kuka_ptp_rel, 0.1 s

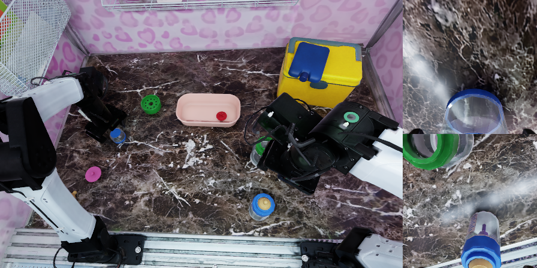R joints 45 74 67 -74 0 72, 167 -137 175, 10 11 -99, -45 -88 -14, 67. L joints 7 111 75 -54 0 -53, 343 347 35, -2 0 -100, 87 -50 -2, 70. Camera -4 -8 699, 46 9 -88, 4 -100 -8

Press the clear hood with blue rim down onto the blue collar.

R: GRIP(67.1)
L: PTP_REL {A1 0.00, A2 0.13, A3 -0.18, A4 0.31, A5 0.00, A6 0.00}
L: GRIP(71.1)
